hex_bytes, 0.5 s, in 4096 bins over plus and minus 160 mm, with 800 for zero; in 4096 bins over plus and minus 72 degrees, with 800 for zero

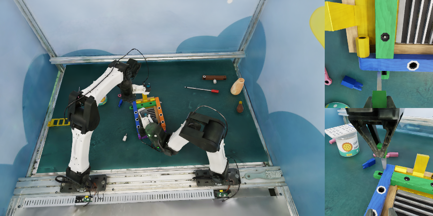R -106 849 481, -52 24 82, 84 1 54, 15. L -165 833 577, 2 100 4, 23 3 -97, 13. Camera 946, 0 84 54, 100 0 0

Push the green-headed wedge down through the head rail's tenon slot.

800800800800800800D6B7E082B8647F07EA801FFF
